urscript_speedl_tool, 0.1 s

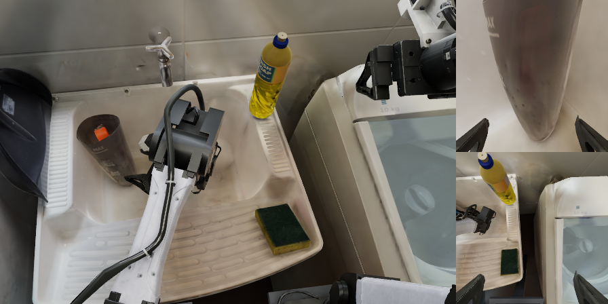R 275 335 329, -5 88 48, 99 -2 14, 92. L -154 802 424, -94 25 23, 28 16 95, 92. Camera 902, 9 86 51, 99 -11 0

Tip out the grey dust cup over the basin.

speedl(in_tool([0.000, 0.000, 0.000, 0.00, 0.00, 0.00]), a=5) # right
rq_move(0) # right
speedl(in_tool([-0.039, -0.002, 0.003, 0.08, 0.03, 0.01]), a=5) # left
rq_move(0) # left
